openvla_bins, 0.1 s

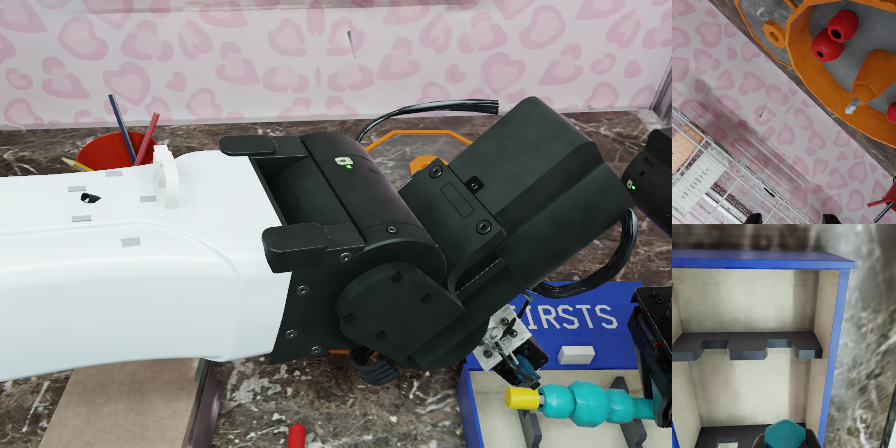R 272 148 477, 1 77 64, 3 64 -77, 15. L 57 1 448, 8 -21 98, -71 68 20, 27. Camera 543, 0 -71 -70

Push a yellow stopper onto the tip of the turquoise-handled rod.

129 130 127 128 128 127 1 128 128 128 128 128 128 73
